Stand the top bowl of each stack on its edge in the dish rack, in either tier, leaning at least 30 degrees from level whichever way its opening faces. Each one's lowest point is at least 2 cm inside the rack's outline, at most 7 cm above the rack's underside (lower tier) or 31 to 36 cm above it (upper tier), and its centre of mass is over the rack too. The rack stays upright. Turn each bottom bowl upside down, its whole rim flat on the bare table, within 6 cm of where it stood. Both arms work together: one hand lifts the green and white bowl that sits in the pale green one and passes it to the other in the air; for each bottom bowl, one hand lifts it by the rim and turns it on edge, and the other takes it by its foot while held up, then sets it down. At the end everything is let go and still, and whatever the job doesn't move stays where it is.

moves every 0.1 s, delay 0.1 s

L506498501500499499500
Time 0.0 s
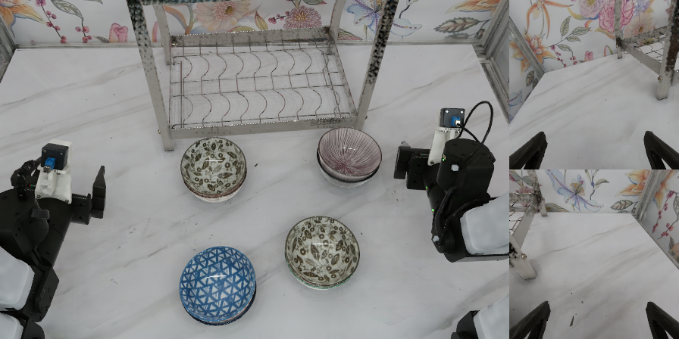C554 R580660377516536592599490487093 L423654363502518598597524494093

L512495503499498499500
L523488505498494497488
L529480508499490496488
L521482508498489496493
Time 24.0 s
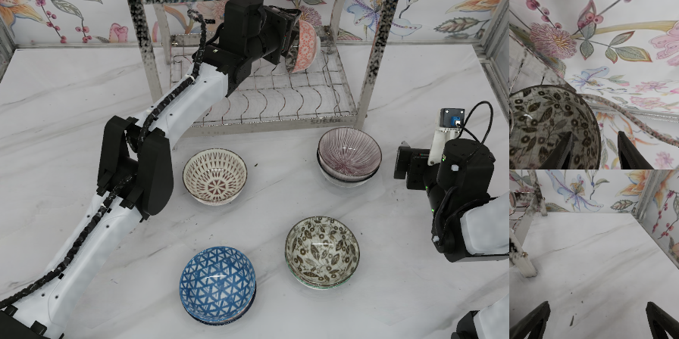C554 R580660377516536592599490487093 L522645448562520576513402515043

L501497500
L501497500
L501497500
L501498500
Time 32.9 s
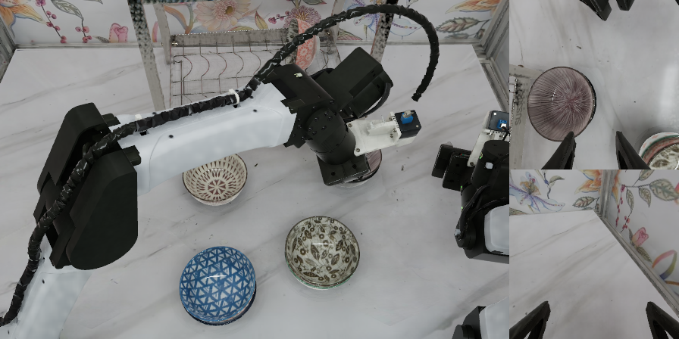C554 R600660374535535587594490466093 L540647356546585525517519403040

L514521509502509497500
L514528510500508498500
L510530509499506499500
L507532507498504501500
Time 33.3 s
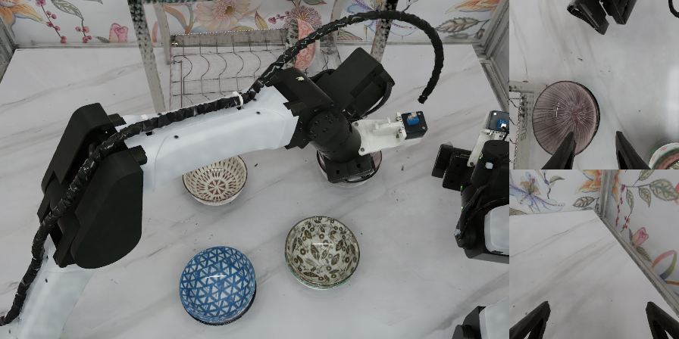C554 R600660374535535587594490466093 L544648358550583525511522403040

L506527505498503501500
L506525504497502501500
L505524503497502501500
L505522503497501501500
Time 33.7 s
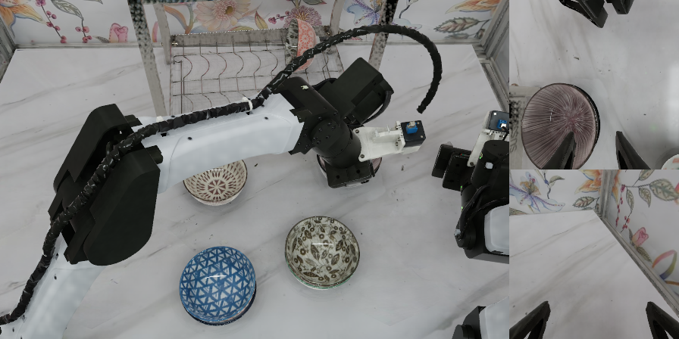C554 R600660374535535587594490466093 L545653359550584524509522403040

L506519503
L506519504
L506519504
L505517503
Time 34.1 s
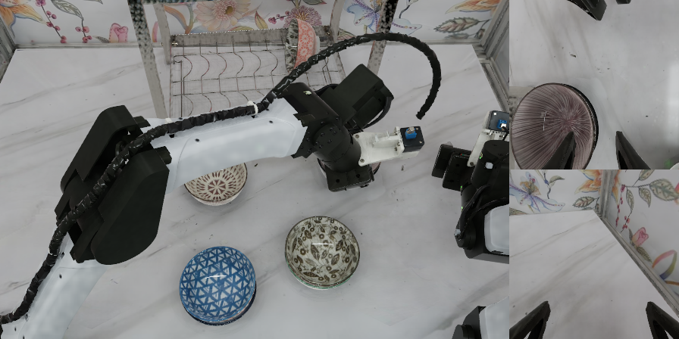C554 R600660374535536587594490466093 L545656359549584523509521403040

L504515502
L503514502497501501500
L503514501497501501500
L503514501497501501500
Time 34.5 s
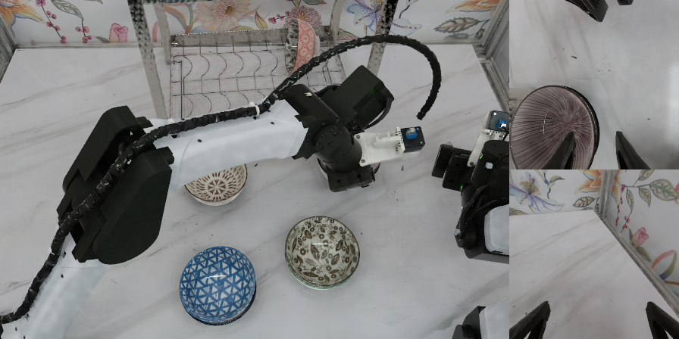C554 R600660374535536587594490466093 L546657360549584523509522403040

L502510501
L502502502
L501496502
L500496502
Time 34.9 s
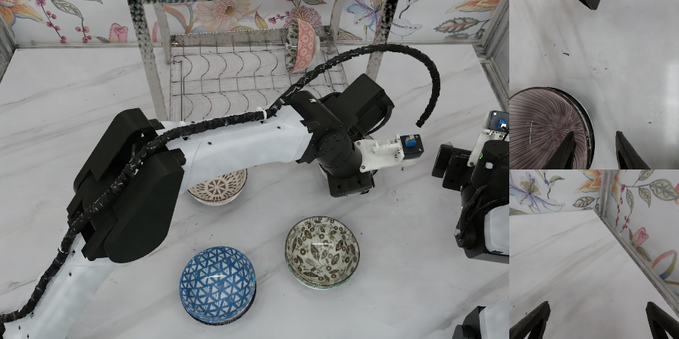C554 R600660374535536587594490466093 L547661359549585521508519402040

L498499501
hold
hold
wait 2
L499499499500500500460
